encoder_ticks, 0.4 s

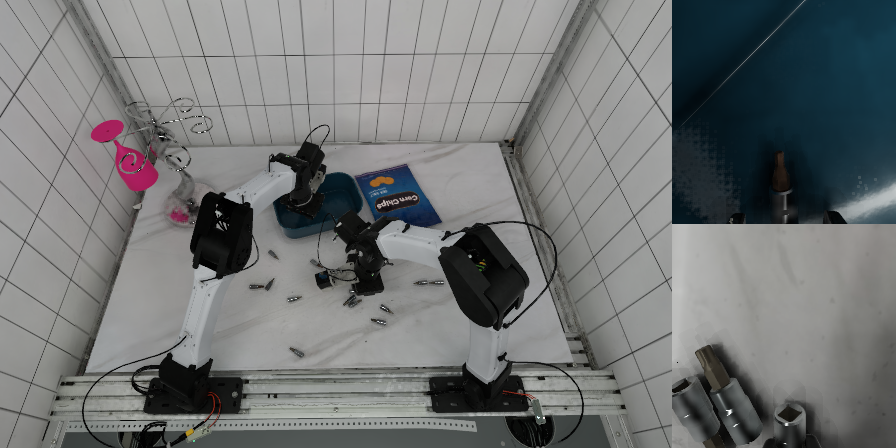R joints 41 107 67 -45 -8 -60, 243 -54 14, -3 17 -99, 98 21 1, 10. L joints -26 139 117 -55 -2 0, 477 80 19, 23 -7 -97, -42 -91 -4, 33. Camera -175 -3 909, 57 0 -82, 0 -100 -1
2516,3270,2815,1539,1952,1365,10,1758,3631,3384,1428,2024,2046,33

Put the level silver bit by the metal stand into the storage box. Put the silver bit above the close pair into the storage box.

2515,3272,2807,1546,1951,1367,0,1766,3444,3337,1245,2044,2301,33
